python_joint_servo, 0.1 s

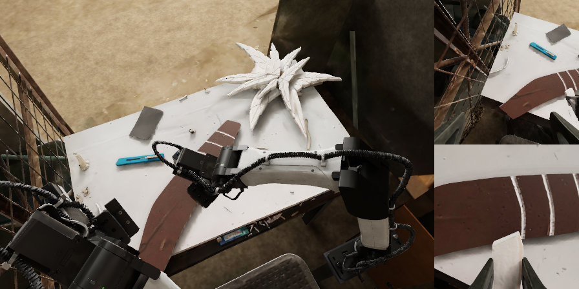R joints 50 115 88 -45 8 22, 307 113 74, 30 15 -94, 45 -89 1, 30. L joints 41 66 88 -77 15 17, 222 352 313, 60 17 -78, 30 -95 3, 93. Camera 1 204 873, 45 -20 -87, -40 -92 0
right.servo_j([0.879, 2.014, 1.539, -0.782, 0.135, 0.386])
right.gripper.move(0.030)
left.servo_j([0.711, 1.154, 1.544, -1.339, 0.265, 0.300])
left.gripper.move(0.093)

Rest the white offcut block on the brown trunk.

right.servo_j([0.966, 2.097, 1.687, -0.858, 0.130, 0.372])
right.gripper.move(0.000)
left.servo_j([0.716, 1.136, 1.526, -1.311, 0.234, 0.295])
left.gripper.move(0.094)
